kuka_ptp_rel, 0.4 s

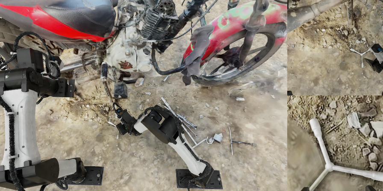R joints 53 141 72 14 0 13, 304 123 61, 33 46 -82, 66 -74 -14, 57. L joints 12 78 98 -83 7 11, 282 321 490, 48 -2 -88, -1 -100 2, 94. Camera -84 -5 1048, 53 0 -85, 3 -100 2

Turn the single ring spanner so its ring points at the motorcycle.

R: PTP_REL {A1 -1.43, A2 -4.24, A3 -3.46, A4 -6.73, A5 2.13, A6 13.40}
R: GRIP(57.5)
